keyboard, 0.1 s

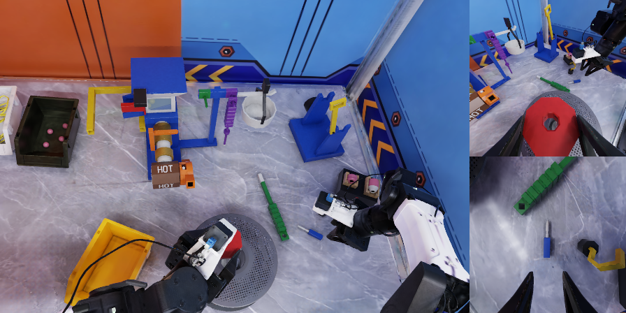R 349 775 276, -31 94 14, 42 0 91, 36. L 63 625 187, 57 40 72, 78 2 -63, 64. Camera 847, 12 85 51, 99 -14 0

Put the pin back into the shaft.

R> x1 L> d5 f1 e1 x13
